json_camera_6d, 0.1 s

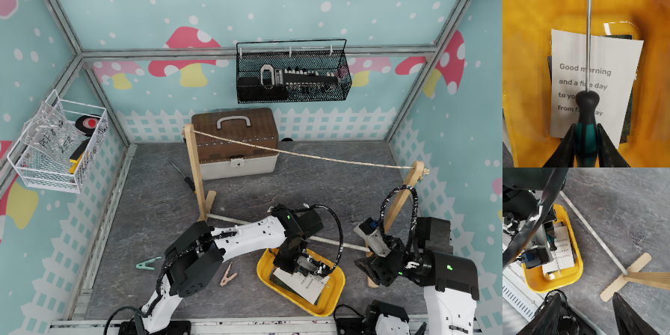R 295 230 729, -37 15 92, 77 -51 39, 59. L 131 303 867, 22 68 70, -52 69 -50, 24. Camera 930, 0 -61 -79
{"right": {"position": [0.295, 0.230, 0.729], "rotation": [-0.526, -0.847, -0.071, 0.767, -0.509, 0.391], "gripper": 0.059}, "left": {"position": [0.131, 0.303, 0.867], "rotation": [0.823, 0.253, -0.509, -0.523, 0.687, -0.504], "gripper": 0.024}}

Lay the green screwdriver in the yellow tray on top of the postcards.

{"right": {"position": [0.295, 0.230, 0.729], "rotation": [-0.526, -0.848, -0.070, 0.767, -0.508, 0.392], "gripper": 0.060}, "left": {"position": [0.127, 0.313, 0.877], "rotation": [0.824, 0.263, -0.502, -0.531, 0.669, -0.520], "gripper": 0.012}}
